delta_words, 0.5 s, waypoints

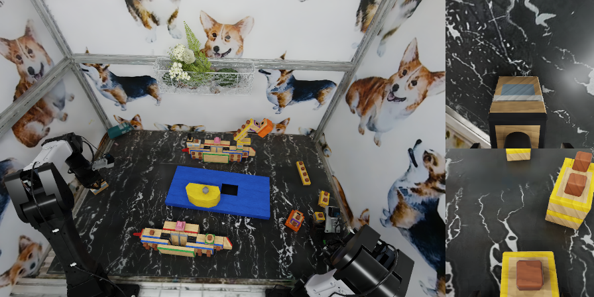R 402 789 300, 1 53 85, 100 4 -3, 53. L -532 751 446, 0 100 -1, 75 -1 -66, 53. Camera 803, 2 76 65, 100 -2 0

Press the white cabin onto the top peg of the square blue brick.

R right 5 up 7 away 4 tipaway 2 tipright 2 open 1 L down 20 away 2 tipaway 0 open 1
